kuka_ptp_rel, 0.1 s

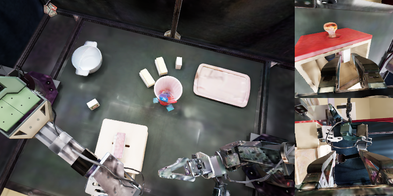R joints 6 -7 63 -30 -58 -74, -128 -91 204, -50 87 -2, 0 2 100, 58. L joints -22 42 -26 -10 97 65, -197 63 61, -4 39 -92, -6 92 39, 24. Camera -116 -45 723, 32 9 -94, 27 -96 0

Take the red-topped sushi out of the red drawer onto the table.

R: GRIP(57.7)
L: PTP_REL {A1 0.00, A2 0.06, A3 0.16, A4 0.00, A5 -0.22, A6 0.04}
L: GRIP(24.0)
